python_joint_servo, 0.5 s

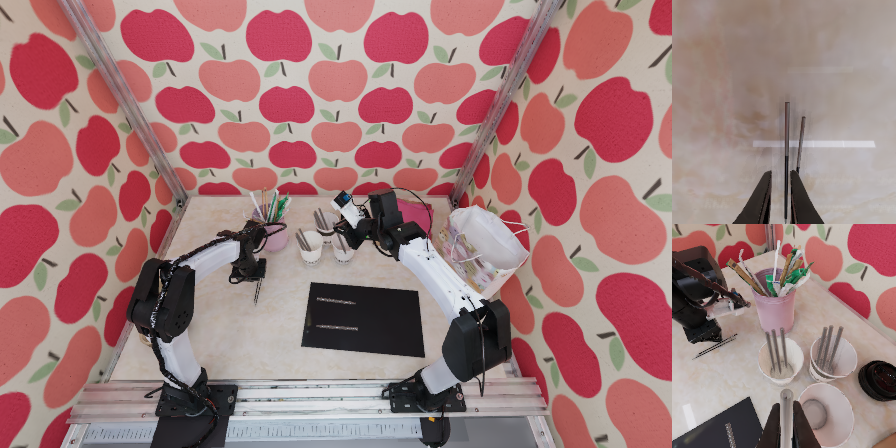R joints 21 89 79 -27 -28 -19, 389 -69 250, 48 68 -55, 81 -58 -1, 7. L joints -17 108 73 -49 -2 -18, 345 205 28, 10 1 -99, 0 -100 -1, 13. Camera -114 -48 890, 63 -2 -78, -1 -100 1
right.servo_j([0.373, 1.559, 1.378, -0.480, -0.484, -0.330])
right.gripper.move(0.007)
left.servo_j([-0.302, 1.881, 1.268, -0.862, -0.028, -0.310])
left.gripper.move(0.013)

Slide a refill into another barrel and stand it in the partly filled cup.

right.servo_j([0.203, 1.776, 1.429, -0.186, -0.723, -0.286])
right.gripper.move(0.000)
left.servo_j([-0.302, 1.900, 1.231, -0.807, -0.026, -0.317])
